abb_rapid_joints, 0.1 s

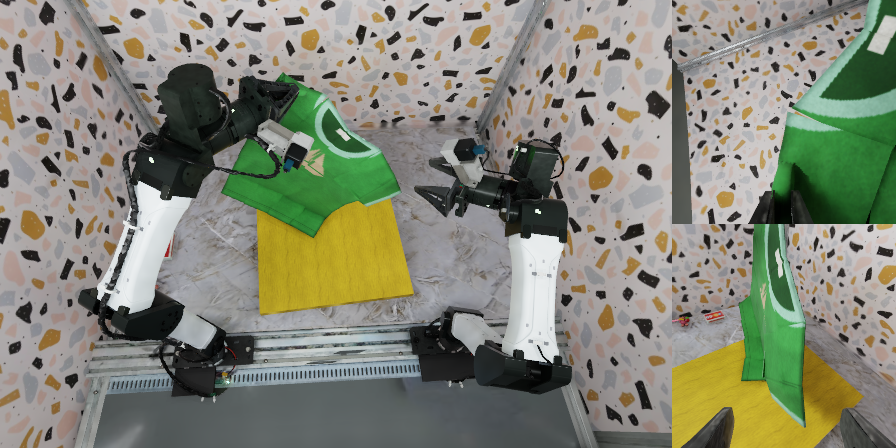R joints -12 60 80 -57 -62 -38, 241 -201 396, 54 79 -28, 83 -55 8, 67. L joints -31 87 120 -40 16 110, 330 54 536, 67 -73 -12, 14 28 -95, 12. Camera -172 8 960, 49 -3 -87, -6 -100 1
T_ROB_R: MoveAbsJ [-11.7,59.6,79.6,-56.9,-62.3,-37.8], vmax, fine, tool0;
T_ROB_R: g_MoveTo 66.9;
T_ROB_L: MoveAbsJ [-31.1,87.0,119.8,-40.4,16.3,109.7], vmax, fine, tool0;
T_ROB_L: g_MoveTo 11.5;

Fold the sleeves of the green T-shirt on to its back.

T_ROB_R: MoveAbsJ [-8.1,68.2,82.8,-59.9,-61.3,-39.1], vmax, fine, tool0;
T_ROB_R: g_MoveTo 61.7;
T_ROB_L: g_MoveTo 0.0;
